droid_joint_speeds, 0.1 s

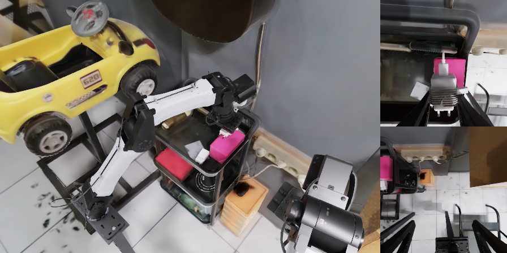R joints 16 77 97 -83 9 15, 278 -221 300, 47 -2 -88, -3 -100 1, 95. L joints -19 130 127 -72 -5 -22, 480 120 129, 27 0 -96, 5 -100 1, 43. Camera -34 -174 862, 46 42 -78, 67 -74 0

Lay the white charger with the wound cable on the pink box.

[0.00, 0.00, 0.00, 0.00, 0.00, 0.00, 0.00, -0.09, -0.03, -0.11, 0.01, 0.01, 0.01, 0.72]
